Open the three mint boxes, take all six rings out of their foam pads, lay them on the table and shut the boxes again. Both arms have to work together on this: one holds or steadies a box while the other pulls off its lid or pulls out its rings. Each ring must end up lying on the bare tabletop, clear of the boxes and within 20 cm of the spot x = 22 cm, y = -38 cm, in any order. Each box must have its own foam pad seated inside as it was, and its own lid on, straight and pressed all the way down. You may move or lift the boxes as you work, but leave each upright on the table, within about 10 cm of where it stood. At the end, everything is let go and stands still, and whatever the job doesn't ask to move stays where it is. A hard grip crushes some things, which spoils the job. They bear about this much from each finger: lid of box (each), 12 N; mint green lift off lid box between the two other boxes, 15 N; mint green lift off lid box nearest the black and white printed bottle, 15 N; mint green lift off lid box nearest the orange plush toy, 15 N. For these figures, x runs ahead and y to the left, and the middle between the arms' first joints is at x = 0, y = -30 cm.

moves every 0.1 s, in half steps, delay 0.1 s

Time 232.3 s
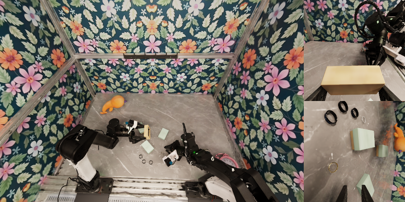C548 R515698327426558533464424554019 L487675342600505499499498400076

R456414549537456529500
R456414549539456530500
R456414549539456530500
R459414547539456530500
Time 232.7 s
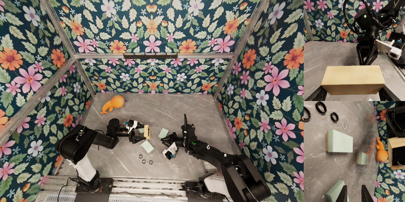C548 R509687337414543527467412534019 L487675342600505499499498400076

R463414548535456531500
R465416546531458532500
R463432536527462528500
R463448522524468523500
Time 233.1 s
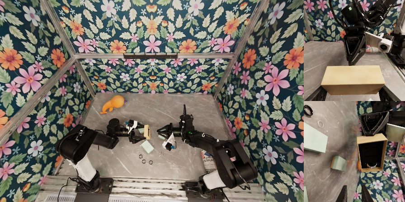C548 R503676346405527516475404515019 L487675342600505499499498400076

R472464509519476516500
R473478503514484511500
R472486499511488506500
R470492498509492504500
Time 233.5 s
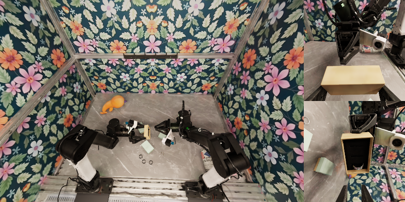C548 R499673348403521510480402506019 L487675342600505499499498400076

R479494502506494503500
R483494505
R482498507
R480500507
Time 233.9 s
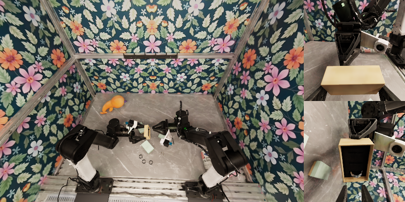C548 R496673347402519508481402502019 L487675342600505499499498400076

R479502506
R482500509
R488498508
R494496509
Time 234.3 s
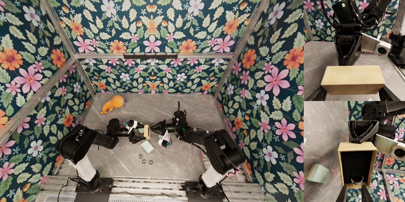C548 R493674347402519507481402502019 L487675342600505499499498400076

R496496509
R497498507
R497498507
R497498507
R497498506
R497498506
R497498506
R497498506
R497498506
R497500506
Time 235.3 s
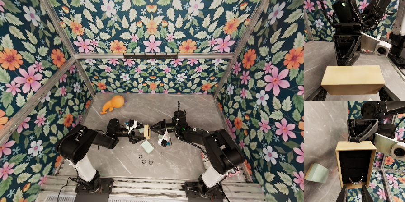C548 R493673348402519508481402502019 L487675342600505499499498400076

R497502504
hold
hold
hold
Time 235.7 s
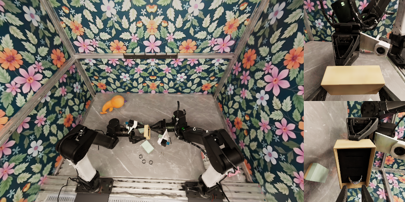C548 R493673348402519508481402502019 L487675342600505499499498400076

hold
R496502501
R491504502
R489504502
R489502502
R489500502
R489500502
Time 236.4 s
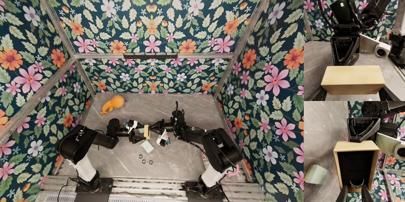C548 R491674348402519507481402503019 L487675342600505499499498400076

R492500500
R496502499
hold
hold
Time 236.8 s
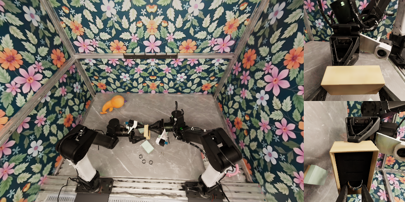C548 R491674349402519508481402503019 L487675342600505499499498400076

hold
hold
hold
hold
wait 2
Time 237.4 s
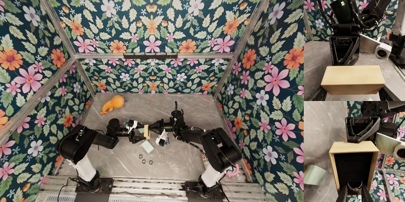C548 R490674349402519508481402502019 L487675342600505499499498400076

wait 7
R498504500500500500510
R498504500498500500510
R496504501500500500505
R497500504
R495500503
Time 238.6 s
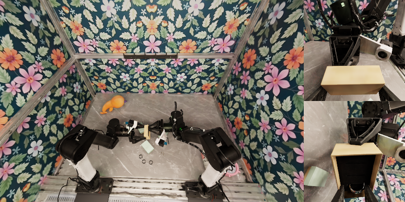C548 R490674348402519507481402502028 L487675342600506499499498400076

R495500503
R497500504
hold
hold
